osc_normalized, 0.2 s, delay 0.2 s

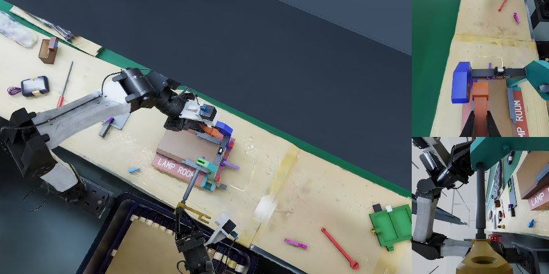R 81 54 185, 66 75 1, 0 1 -100, 20. L 301 107 188, 4 -70 -72, -100 -7 1, 14. Camera 64 -26 1053, 24 12 -96, 45 -89 0

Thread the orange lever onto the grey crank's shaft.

[0.028, 0.003, 0.003, 0.000, 0.000, 0.000, 1.00, 0.000, 0.000, 0.000, -0.002, -0.003, 0.000, 1.00]
